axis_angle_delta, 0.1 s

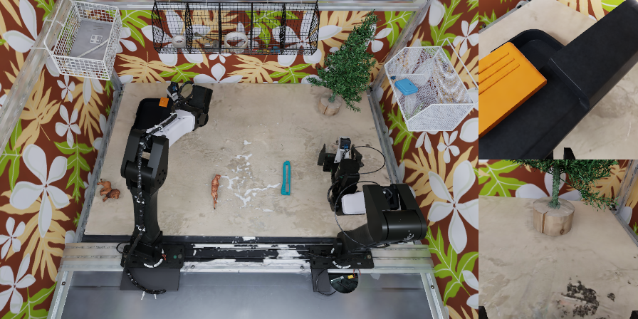R 355 -325 112, 96 -18 -22, -16 -98 10, 91. L 512 260 126, 61 56 -55, 66 -75 -5, 3. Camera -170 25 980, 48 0 -88, 0 -100 0

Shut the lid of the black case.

right position: 0.0 0.0 0.0; rotation: -0.11 -0.48 -0.87 0.1
left position: 0.3 2.5 2.6; rotation: -0.28 -0.17 -0.94 3.6; gripper: 0.2
